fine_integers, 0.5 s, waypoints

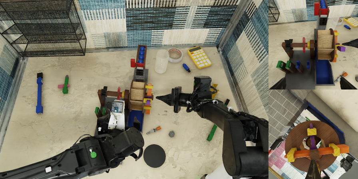R 370 -165 118, 31 90 -32, -79 5 -62, 0. L 251 -6 204, 81 -14 -56, -17 -99 0, 94. Camera 19 -46 827, 49 -2 -87, -5 -100 -1
37004,-16490,11787,-15846,10747,3580,0,25146,-566,20420,27010,-2370,14270,9368

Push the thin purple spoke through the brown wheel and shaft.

37008,-16392,11445,-15880,10833,3604,0,25158,-557,20422,27010,-2380,14254,9400
